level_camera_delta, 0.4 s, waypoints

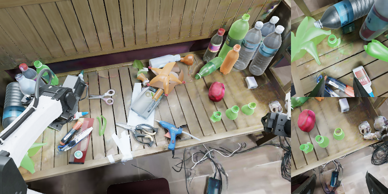R 447 618 253, 10 83 55, 98 0 -18, 79. L -350 666 284, -63 77 12, 24 4 97, 44. Camera 797, 0 87 49, 100 0 0

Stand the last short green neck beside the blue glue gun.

R500500500500500500501 L408564499503475502501
